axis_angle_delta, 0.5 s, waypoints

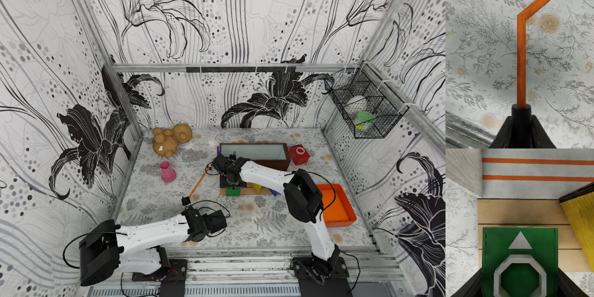R 346 15 68, 38 -3 -92, -2 -100 3, 68. L 143 185 80, 42 19 -89, 38 -92 -2, 17. Camera -146 69 908, 64 -1 -77, -2 -100 0

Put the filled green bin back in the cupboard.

right position: 1.4 0.5 0.2; rotation: 0.25 -0.90 -0.35 4.1; gripper: 5.8
left rotation: -0.45 0.49 -0.75 0.6; gripper: 0.0
